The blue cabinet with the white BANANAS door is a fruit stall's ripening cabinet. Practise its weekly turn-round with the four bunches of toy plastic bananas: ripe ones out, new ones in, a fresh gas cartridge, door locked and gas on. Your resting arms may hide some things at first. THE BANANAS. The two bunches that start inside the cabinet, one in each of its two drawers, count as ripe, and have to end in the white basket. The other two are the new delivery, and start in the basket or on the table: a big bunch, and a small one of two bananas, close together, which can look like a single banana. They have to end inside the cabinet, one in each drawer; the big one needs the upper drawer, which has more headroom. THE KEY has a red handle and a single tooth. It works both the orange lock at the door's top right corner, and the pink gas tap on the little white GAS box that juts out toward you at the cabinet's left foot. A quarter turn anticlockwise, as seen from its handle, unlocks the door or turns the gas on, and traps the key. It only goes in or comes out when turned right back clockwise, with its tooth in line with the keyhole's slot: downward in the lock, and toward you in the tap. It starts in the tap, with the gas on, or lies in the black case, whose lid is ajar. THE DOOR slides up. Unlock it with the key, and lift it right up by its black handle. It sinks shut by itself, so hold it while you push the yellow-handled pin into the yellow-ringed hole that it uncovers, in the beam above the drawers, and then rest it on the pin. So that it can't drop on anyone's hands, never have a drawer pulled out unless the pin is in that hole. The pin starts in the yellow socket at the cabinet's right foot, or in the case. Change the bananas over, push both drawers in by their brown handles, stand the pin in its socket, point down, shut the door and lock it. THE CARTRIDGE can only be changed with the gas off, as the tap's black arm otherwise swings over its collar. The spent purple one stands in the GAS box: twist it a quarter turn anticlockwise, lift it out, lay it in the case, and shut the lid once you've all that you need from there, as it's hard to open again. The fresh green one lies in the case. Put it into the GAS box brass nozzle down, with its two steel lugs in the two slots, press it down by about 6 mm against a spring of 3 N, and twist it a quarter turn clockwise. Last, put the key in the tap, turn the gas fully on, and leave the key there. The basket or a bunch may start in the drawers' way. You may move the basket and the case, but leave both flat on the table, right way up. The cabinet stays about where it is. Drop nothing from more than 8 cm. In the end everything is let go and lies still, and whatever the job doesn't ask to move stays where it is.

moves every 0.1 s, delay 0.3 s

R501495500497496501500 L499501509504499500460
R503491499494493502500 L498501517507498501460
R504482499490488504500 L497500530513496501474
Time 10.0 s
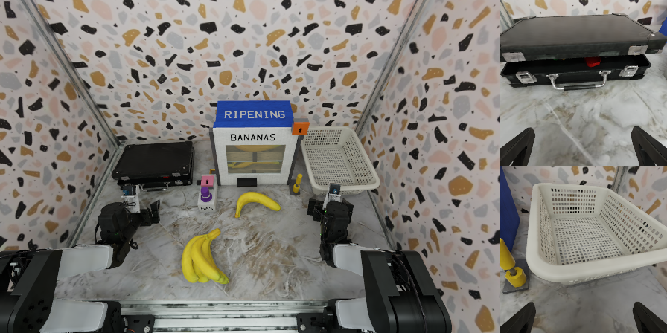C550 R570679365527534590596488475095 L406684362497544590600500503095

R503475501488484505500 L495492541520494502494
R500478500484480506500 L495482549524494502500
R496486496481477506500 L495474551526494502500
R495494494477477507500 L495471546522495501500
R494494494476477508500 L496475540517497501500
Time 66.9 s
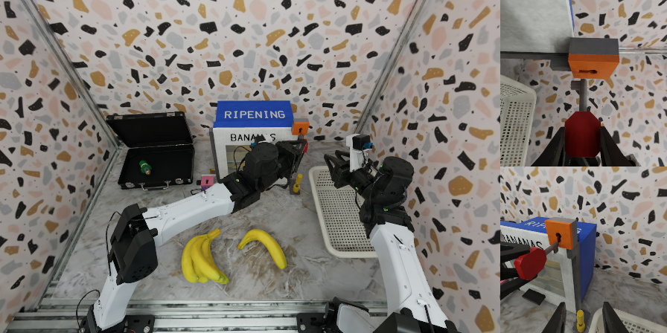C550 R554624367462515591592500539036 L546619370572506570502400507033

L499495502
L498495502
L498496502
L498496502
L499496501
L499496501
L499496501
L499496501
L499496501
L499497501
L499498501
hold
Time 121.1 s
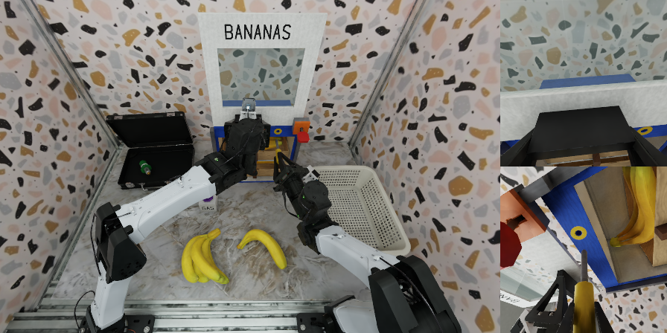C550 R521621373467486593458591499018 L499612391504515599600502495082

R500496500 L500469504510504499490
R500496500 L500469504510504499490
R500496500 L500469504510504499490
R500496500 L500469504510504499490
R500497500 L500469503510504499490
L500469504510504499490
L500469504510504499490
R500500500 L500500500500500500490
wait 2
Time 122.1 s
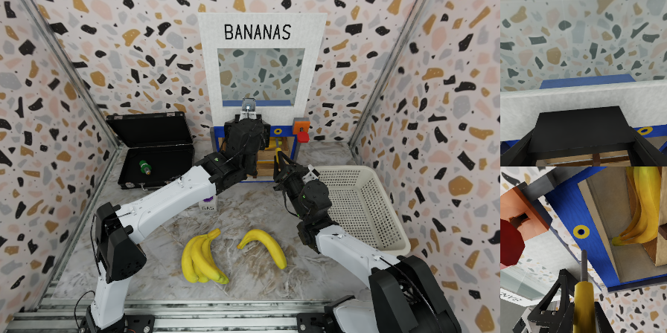C550 R521620373467485593458591499018 L499612391504515599600502495082

hold
hold
hold
R500500500
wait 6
R502500506
R504501510
R505502513
R504504511
R502503507
R500501507
R499500508
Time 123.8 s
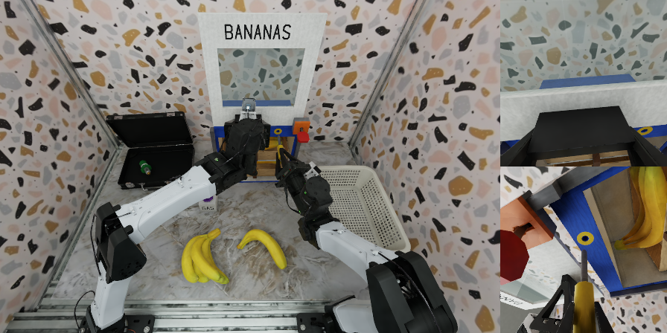C550 R523620376468485593458591500018 L499612391504515599600502495082

R499500509
R500500507
R500500504
R499500502
hold
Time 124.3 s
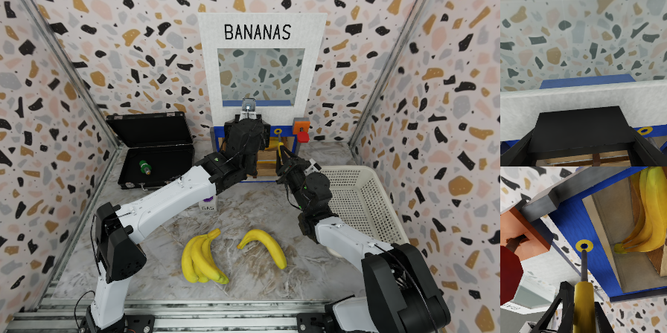C550 R523620379467485593459591500018 L499612391504515599600502495082

R499501501
R499502501
R499502501
hold
hold
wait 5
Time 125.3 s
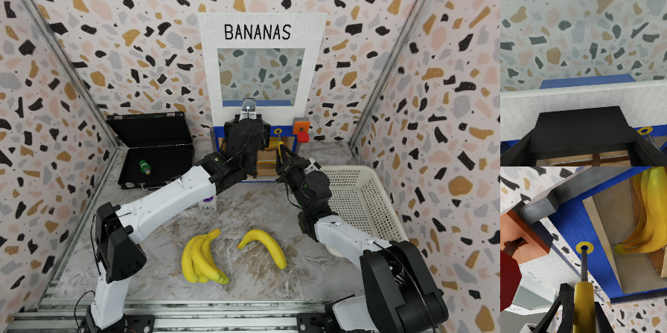C550 R523620380467485593458591500018 L499612391504515599600502495082

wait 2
R500501501
R500502502
R500502503
R500501504
R500499505
R500497506
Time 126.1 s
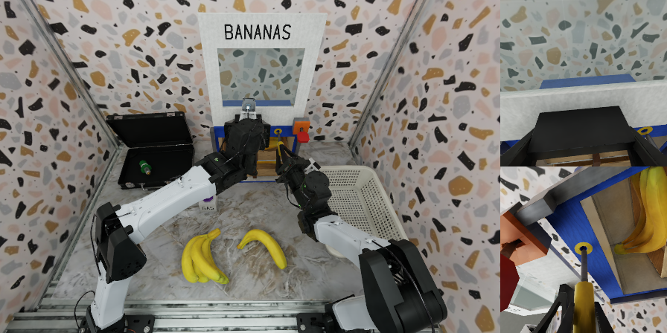C550 R523621380467485593458591499018 L499612391504515599600502495082

R501496505
R502496505
R502496505
R502496505
R501496505
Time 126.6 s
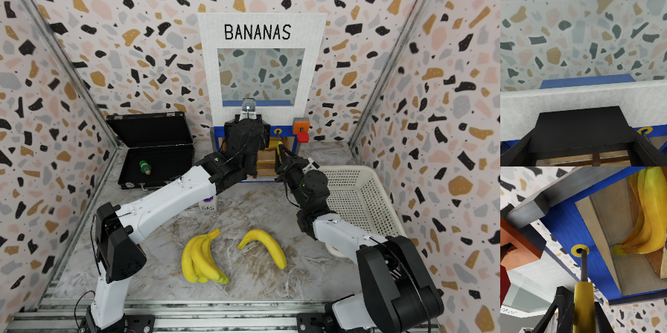C550 R522621381466486593458591499018 L499612391504515599600502495082

R501496505
R502496505
R501496505
R502496505
R502496505
R501496505
R501496505
R502496505
R502496505
R502496505
R502496498
R502496491
R502497491
R503497487
R504500484
R503502482
R502503487
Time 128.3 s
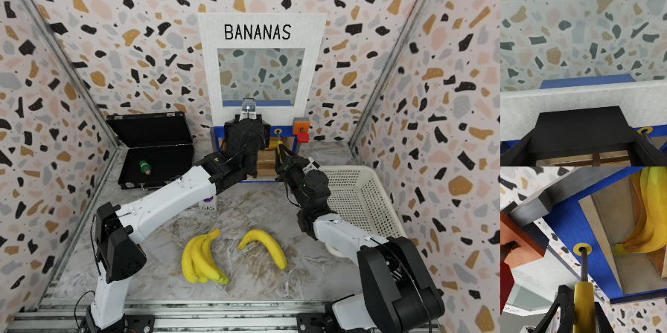C550 R523620381466485593458591499018 L499612391504515599600502495082

R502504491
R503505498
R503506501
R503506502
R502505505
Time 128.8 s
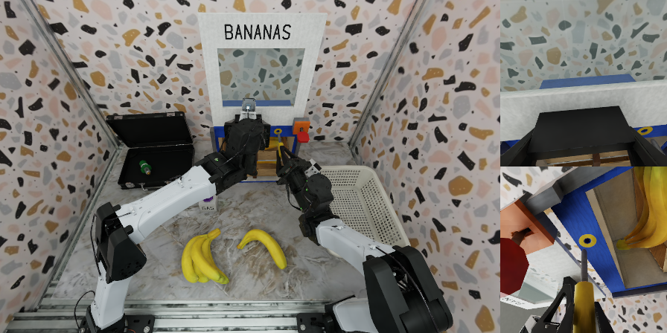C550 R523619377466483592457590500018 L499612391504515599600502495082

R501505507
R501503507
R501501505
R502500503
R503501502
R503502502
R503502502
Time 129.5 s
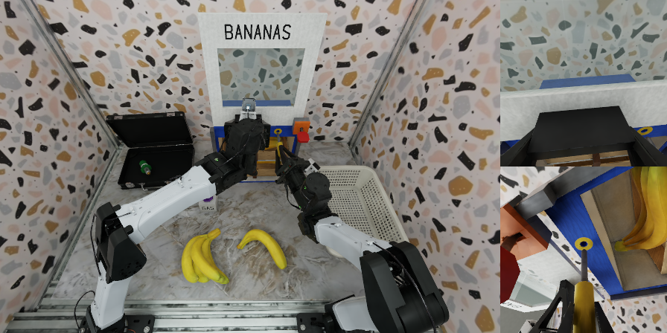C550 R522620379466484593457590500018 L499612391504515599600502495082

R503501502
R503501502
R503501501
R503501501
R503501501
R503501501
R503501501
R503501501
R504502502
R504503502
R503503502
R501503501
R500503504
R500503507
R500502507
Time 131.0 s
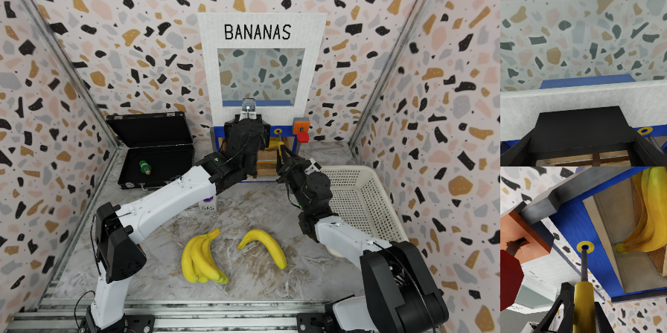C550 R523620379467484593457590500018 L499612391504515599600502495082

R500501506
R499500505
R499500504
R499500505
R499500505
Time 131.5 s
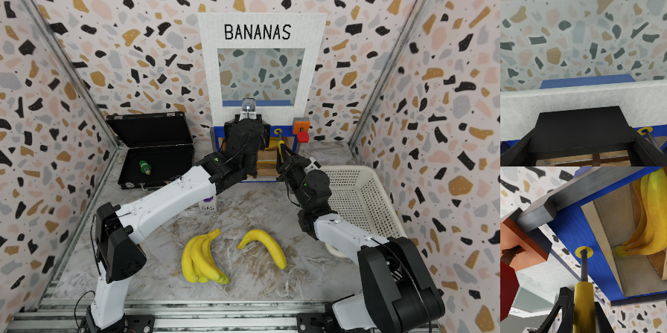C550 R524621381467485593458591500018 L499612391504515599600502495082

R499500505
R499500505
R499500505
R499499505
R499500505
R499500505
R499500505
R499500505
R499500505
R499500505
R499500505
R499500505
R499500498
R499500491
R499500491
R499500486
R499502483
R499504482
R498505487
R499506491
R500507497
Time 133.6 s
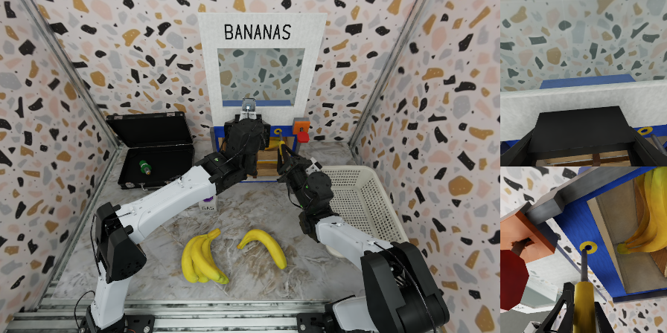C550 R524619379467484593457590501018 L499612391504515599600502495082

R499508500
R499507501
R499507504
R499507507
R499505507
R498502504
R499500502
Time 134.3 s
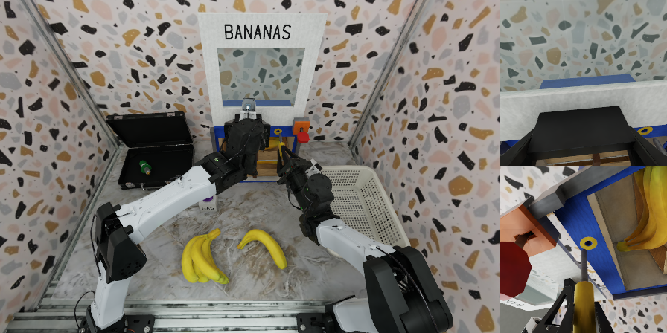C550 R524619378467484593457590500018 L499612391504515599600502495082

hold
hold
R500502501
R500502501
R500502501
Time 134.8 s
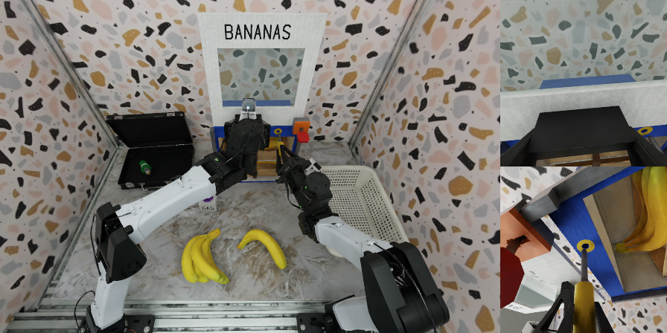C550 R523620379467484593457590500018 L499612391504515599600502495082

R500502501
R500502501
R500502501
R500502501
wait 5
R500501502
R500501504
R500501505
R499499504
R499497504
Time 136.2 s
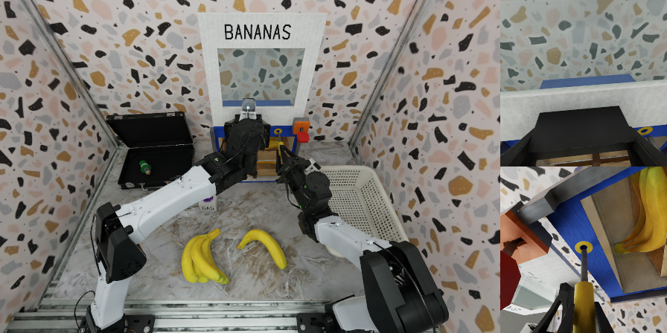C550 R523621380467485593458591499018 L499612391504515599600502495082

R499497504
R499497504
R499497505
R499497505
R499497505
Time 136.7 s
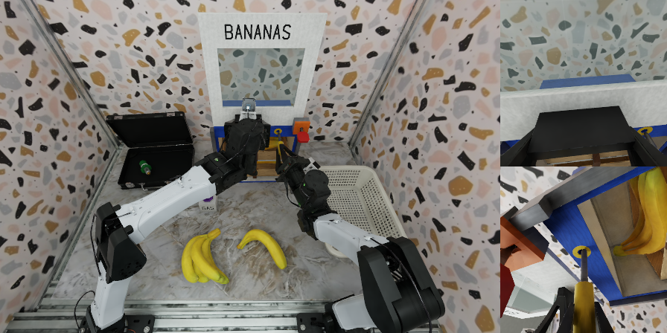C550 R523621381467486593458591499018 L499612391504515599600502495082

R499497505
R499497505
R499497505
R499497505
R499497505
R500497505
R499497505
R499497505
R500497505
R500497505
R500497505
R500497498
R500497491
R500498491
R500498486
R501499483
R501501481
R500501485
R499502489
R499503495
R499504499
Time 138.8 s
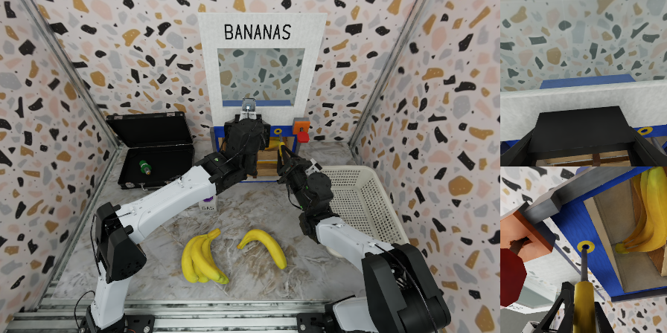C550 R524620378467485593458591500018 L499612391504515599600502495082

R499503500
R499503502
R499502505
R498501505
R498499503
R499498500
R499498499
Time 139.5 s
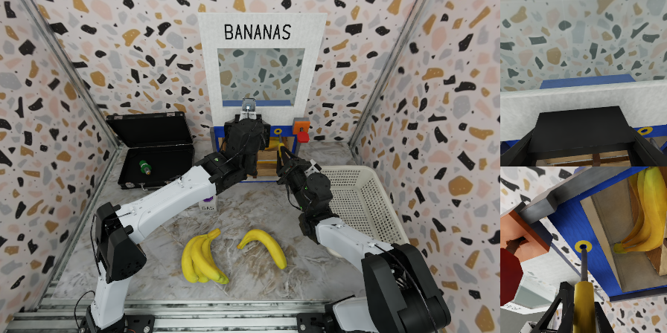C550 R523621379467486593458591499018 L499612391504515599600502495082

R499498499
R499498499
R499498499
R499498499
R499498499
R499498499
R499498499
R500498499
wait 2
R500498500
R499498500
R499498500
R500498501
R500498503
R500498506
R499499507
R499500507
R500500506
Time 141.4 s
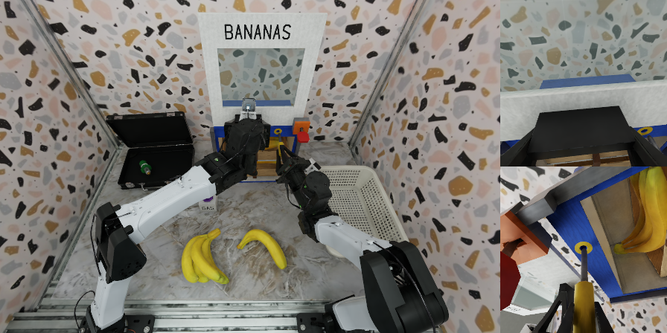C550 R523620380467485593458591499018 L499612391504515599600502495082

R501499505
R501499503
R501500502
R501500502
R501500502
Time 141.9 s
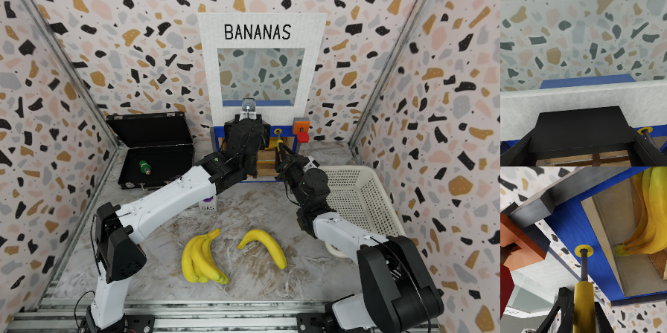C550 R523620382467485593458591499018 L499612391504515599600502495082

R501501502
R502501501
R502501501
R502501501
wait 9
R500501503
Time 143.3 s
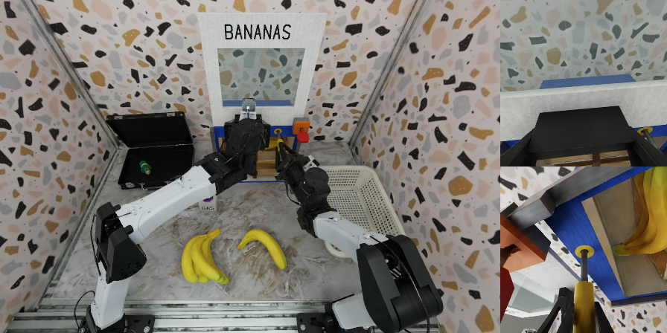C550 R523620382466485593458591499018 L499612391504515599600502495082

R501501506
R501501510
R501500511
R501501509
R501501508
R501501509
R501501510
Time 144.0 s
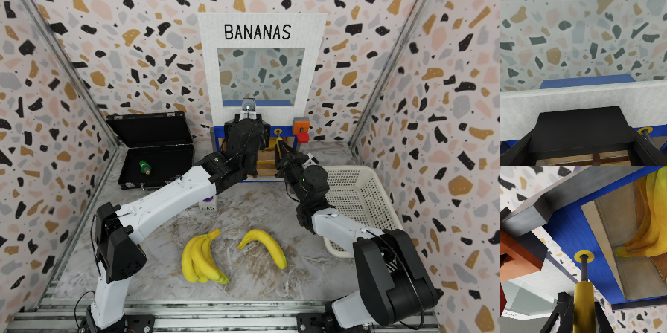C550 R522620385466485593458591500018 L499612391504515599600502495082

R501501510
R501501506
R501501504
R501501502
R501501502
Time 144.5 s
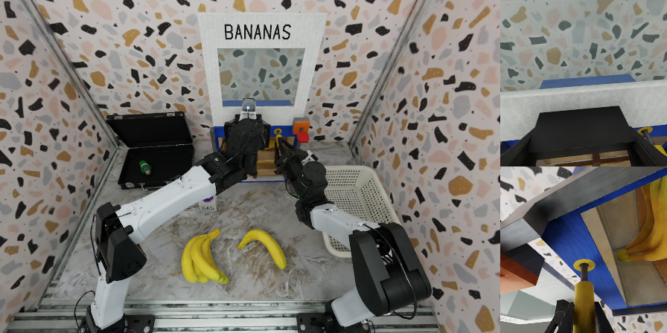C550 R522620388466484593458591500018 L499612391504515599600502495082

R501501502
R501501502
hold
hold
hold
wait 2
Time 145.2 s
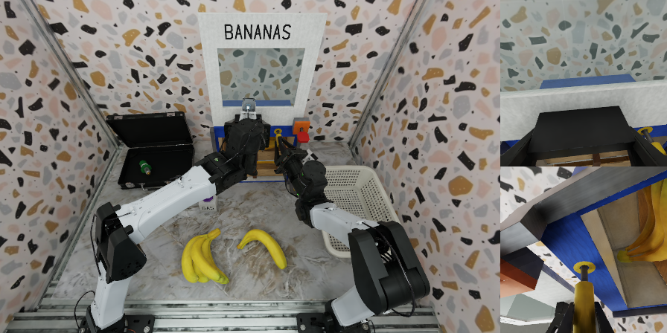C550 R522620389466484593458591500018 L499612391504515599600502495082

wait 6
R501501500499500500514 L500512500502500500490
R501501500499500500513 L500523500503501500490
R501501500499500500511 L500536500505502500490
R499501499 L500542500505502500490
R496501498 L500538500505503500490
R497501498 L500538500504503501490
R502504484 L500538500499503502490
R507507470 L501538500494503503490
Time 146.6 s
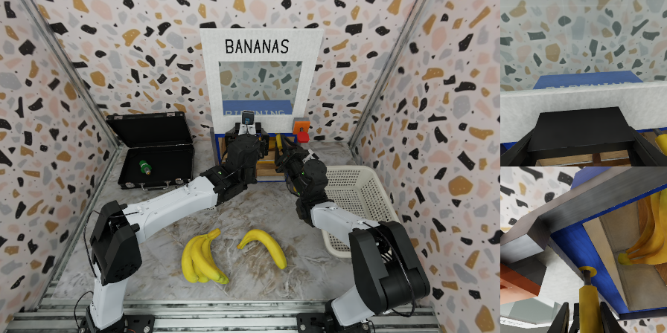C550 R524620389467485593458591499030 L499620391505506600600500495082

R507507469 L502539501491503504490
R509503468503500494520 L502539501490502504490
R509502471505501487520 L502539501490502504490
R509507474505502480511 L502539501490502504514
R508509479505503476500 L502539501490502504514
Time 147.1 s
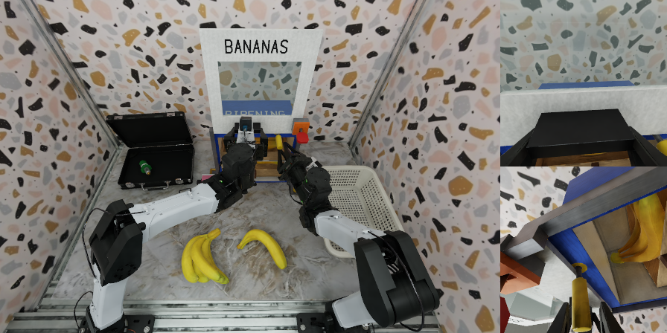C550 R526623384468488594458591497035 L499619391505496600600499495082

R506512485505503473500 L502539501490502504513
R505516486504503472500 L503536499490501502500
R506518486503503471500 L505534496490501502500
R506516486503503471500 L503531497491500501500
R507514486503502470500 L502528497491500501500
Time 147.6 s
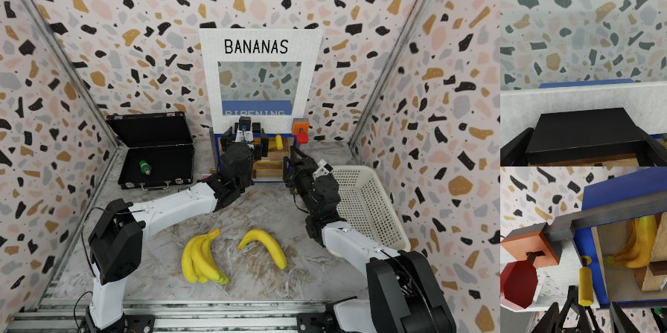C550 R529624377470489595478597504050 L498621393507497600600501493094

R507515486503502470500 L502528497492499501500
R507517486503502470500 L502528497492499500500
R505519485502502470500 L502527497492499500500
R505519486502501470500 L500525482492499500500
R506518486502501471500 L499523467492499500500
